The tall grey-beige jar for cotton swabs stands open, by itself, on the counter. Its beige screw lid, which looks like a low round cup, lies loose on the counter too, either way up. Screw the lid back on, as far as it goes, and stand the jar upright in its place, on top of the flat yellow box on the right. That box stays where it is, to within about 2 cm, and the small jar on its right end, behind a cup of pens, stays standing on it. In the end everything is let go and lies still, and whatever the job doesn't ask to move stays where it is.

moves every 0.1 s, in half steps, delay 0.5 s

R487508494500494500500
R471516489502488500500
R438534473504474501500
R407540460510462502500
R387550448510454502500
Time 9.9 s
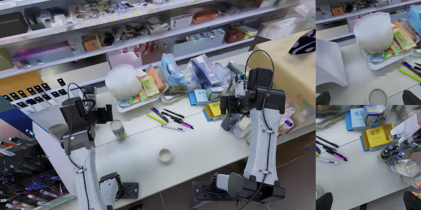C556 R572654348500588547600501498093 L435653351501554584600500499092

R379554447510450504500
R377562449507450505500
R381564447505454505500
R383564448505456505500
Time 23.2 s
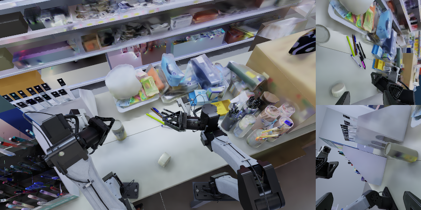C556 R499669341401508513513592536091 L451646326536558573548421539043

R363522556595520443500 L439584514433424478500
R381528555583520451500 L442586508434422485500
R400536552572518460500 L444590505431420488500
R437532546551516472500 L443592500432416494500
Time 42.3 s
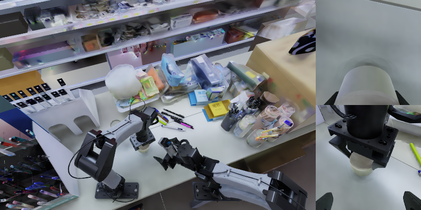C556 R496702322425544549555500584092 L475716331497600493586506551063

R486494508 L431428450513404498490
R471488515 L436440457512402500490
R433466535 L442458486512402500490
R401436556503500507500 L443470511510402500490
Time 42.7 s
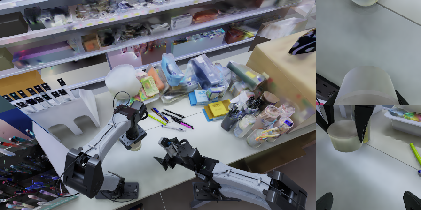C556 R496703322425544549555500584092 L465700326498600494569506573063

R375412568506498511500 L441480526508402501490
R366410570506498511500 L438486532506404501490
R364416570505498509500 L436490530506408501490
R364420570503498509500 L432490531506410503490
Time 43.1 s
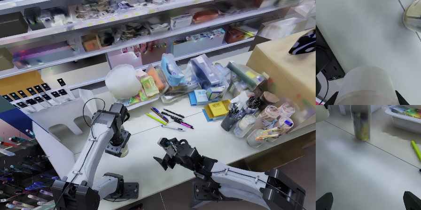C556 R495705323427548548555500584092 L452691316500600496527504596063

R367424569503498507500 L447488523508428503490
R367426567503498507500 L460486520508444503490
R382448559505498507500 L477484514508466503490
R398472552505498509500 L485484514508480503490
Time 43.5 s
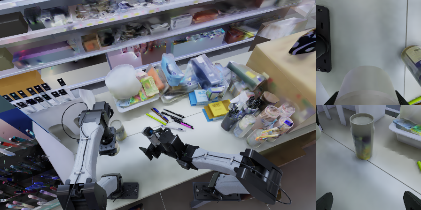C556 R477696333425547548554500584092 L442690318501600496476504597063

R431500533 L490484510506488503490
R452512520 L492484511506492503490
R468500511 L492482511508492503490
R472486507503500507500 L494482509508492503490
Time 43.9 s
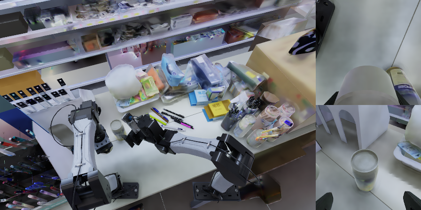C556 R456687344425546547553500585092 L434691321501600496445504583063

R477478506503500507500 L495486505506494503490
R477476506503500507500 L498492502
R479476506503500507500 L498494500
R479478506503500507500 L498496500
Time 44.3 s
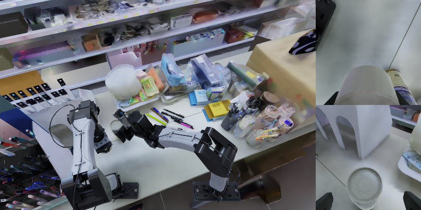C556 R448690349425546547553500585092 L434691321501600496441504581063

R485486506
R491494503
R496500501
hold
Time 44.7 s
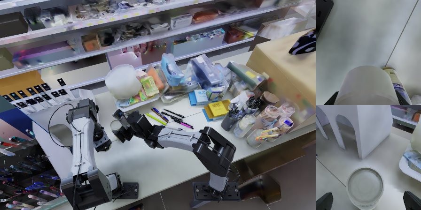C556 R447690350424546547552500585092 L433690323501600499439502579063

hold
hold
hold
hold
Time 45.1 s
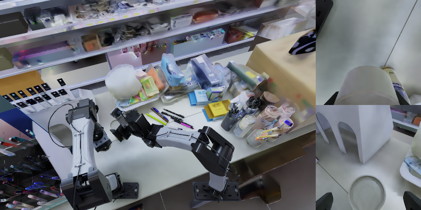C556 R445688350423544547552500585092 L433689323500600499439501579063

hold
R500512500501500504500
R500524502503500507500
R502564498507500509500
R511610494505500509500
R518626491500500498500
R518634489498500498500
R514612492507500509500
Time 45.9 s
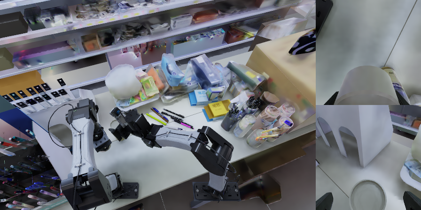C556 R443685351421539548552500585092 L433689323500600499439500579063

R516596491
R518608489500500500500 L500494514500502498490
R516588491506500511500 L497488528500504498490
R514582492507500509500 L497480552498508498490
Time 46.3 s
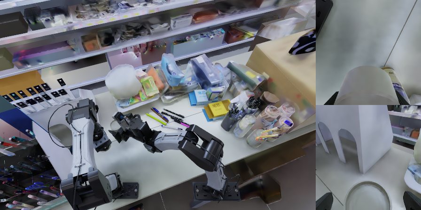C556 R441693352417525550552500585092 L433689323500600499439500579063

R518594489500500500500 L499480567496512497490
R516574491500500500500 L501480567494512497490
R514552492 L513486569494516497490
R511544494499500496500 L522490573494516497490
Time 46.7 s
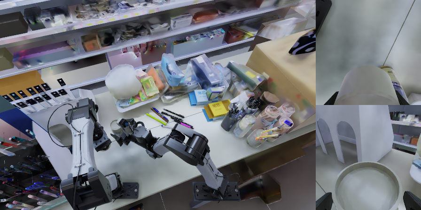C556 R441703352415510552552500585092 L432688324499600501439499579063

R509528495 L523496565494514497490
R507520495 L535504559492512497490
R507516495 L542510550492510497490
R507512497 L545516546492508499490
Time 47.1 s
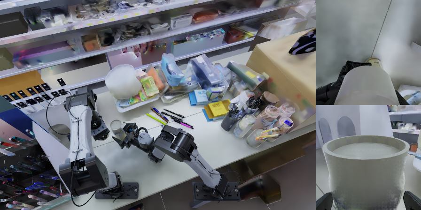C556 R441712352415502552552500585092 L431683335499600503441497581063

R507512497 L543518532492504499490
R507512497 L541520521494502499490
R507512497 L536518514
R507512497 L530518513494500499490
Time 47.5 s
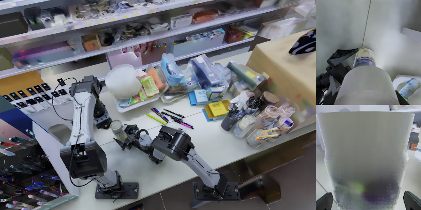C556 R442715352415502552552500585092 L434681347499600503448497586063

R507512497 L524518512
R507510497 L520518512496502499490
R507508497 L522516512
R504506499 L523516510
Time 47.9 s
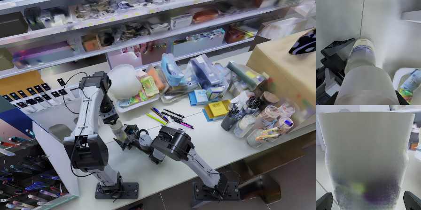C556 R442715352415502552552500585092 L441682352500600501452499588063

L525518510
L519518509
L513518506
L509516506
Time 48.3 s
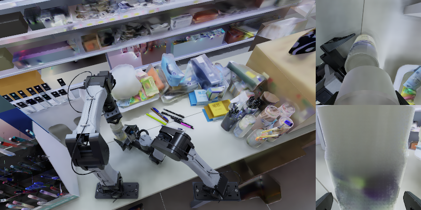C556 R442716351415503552552500585092 L443683353500600501453499588063

L510514504
L510514504
L510514504
L508512503
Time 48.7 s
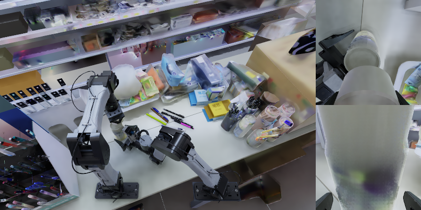C556 R443717351415504552552500585092 L445683354500600501453499589063

L504508501
L502504500
hold
hold
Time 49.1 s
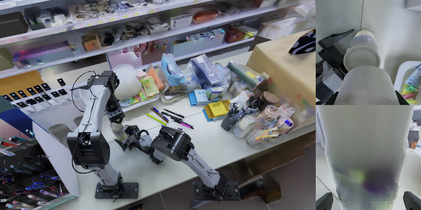C556 R443717351415504552552500585092 L446684354500600501453499588063

hold
hold
hold
R500500500502500500460
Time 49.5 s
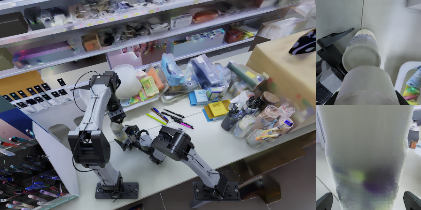C556 R443717351415504552552500585092 L446685354500600500453500588063

R500500500500500500460
R498502500500500500466
R498502500500500500479
R500502500500500500480
R500502500500500500480
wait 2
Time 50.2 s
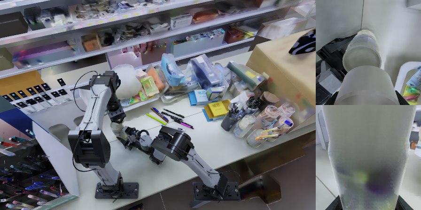C556 R443716351414503552552500586058 L446685354500600499453500588063

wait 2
L491508490
L483514481
L478520474
L474516471
L479508478504504499490
L488508486504504499490
L493514491
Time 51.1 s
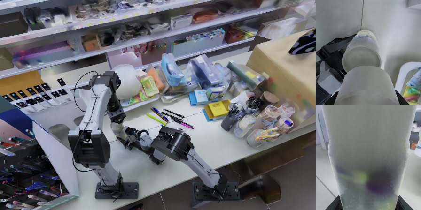C556 R443716351414503552552500586058 L446686354500600499453501588063

L497520493
L498526498
L498522500
L498518500
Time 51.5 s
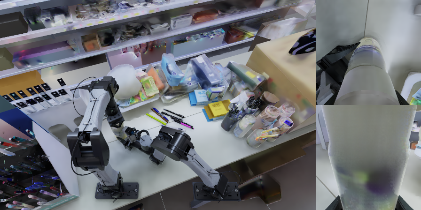C556 R443716351414503552552500586058 L444691351499600497453502588063

L498516498
L498510498
L496508497
L496510497
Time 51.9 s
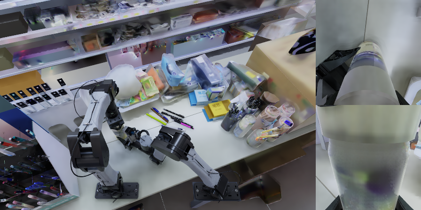C556 R443716351415503552552500585058 L443695350498600497453502588063

L496514497
L496512497
L496510497
L496508497
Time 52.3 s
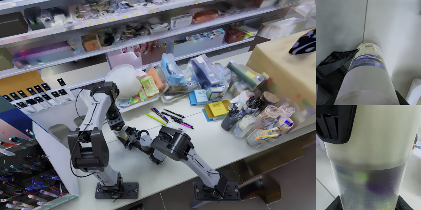C556 R443716351415502553553501585058 L443698351499600498453502588063

L496508497
L496508497
L496508497
L496508497
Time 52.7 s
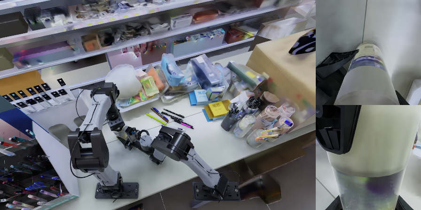C556 R443716351415502553553501585058 L443699351499600498453501589063

L496508497
L496508497
L496508497
L496508497
L496508497
L496508497
L496508497
L498508500500548498508
L500508500500596498500
L500506500500634498500
L500502500500654498500
L500502500500662498500
L500502500500668498500
L498502502500670498500
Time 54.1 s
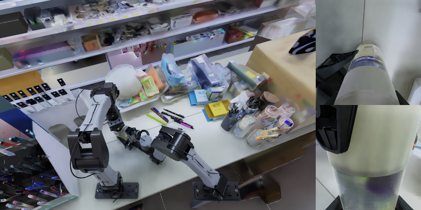C556 R443716351415503553553500585058 L443699350499600498462501593063

L498502502500672498500
L498500502500672498500
L498500502500674498500
L498500502500630498500
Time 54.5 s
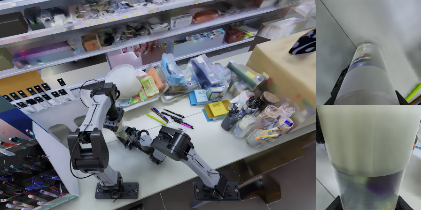C556 R443716351415503553553500585058 L443699350500600498530502595064

L498500500500588500500
R497500493 L501500496498562500508
R495500493 L501500494498548502500
R495500493 L501500494498540502500
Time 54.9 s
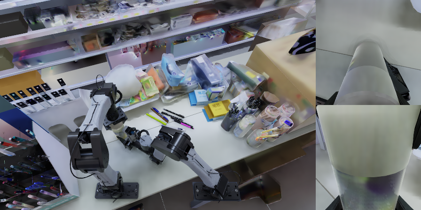C556 R443716352415503553553500585058 L442699351500600498588501547064

R495500491498494502490 L501500496498534502500
R495500493 L501500496500530500500
R495500493 L500500498500526500500
R495500493 L500500498500522500500
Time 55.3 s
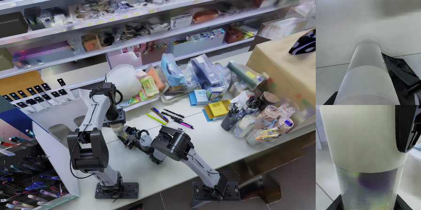C556 R443716352416502555554499584057 L442699352501600499598499518064

R495500493 L501500496500520500500
R495500493 L501500496500516500500
R497500493 L501500496500510500508
R497500493
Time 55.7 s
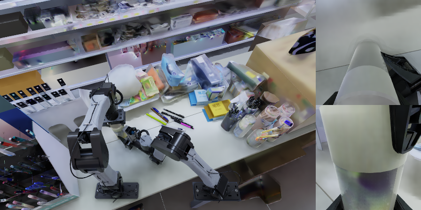C556 R443716352416502555555499584057 L442699352501600499599499511065

R495500493
R497500493 L500500498500492500500
R497500495 L500500500500488500500
L502500500500488500500
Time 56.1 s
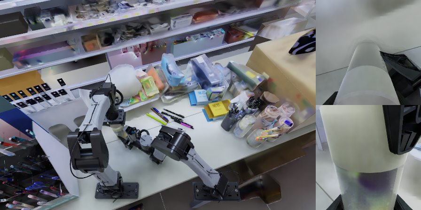C556 R443716353416502554554500584057 L442699352501600499600499501065

L502498502500486498500
L502498502500486498500
L499498504500488498514
L497498506502488498507
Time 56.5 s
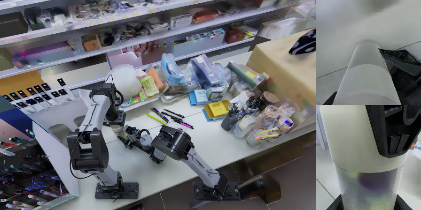C556 R443716352414502552552500586057 L442699351500600498600500496065

R505500507500506500490 L499498506502490498500
R511500518500510500490 L505498505501492494500
R514500523500512500490 L503486507501492496500
R512500522500512500490 L503474507501494496500
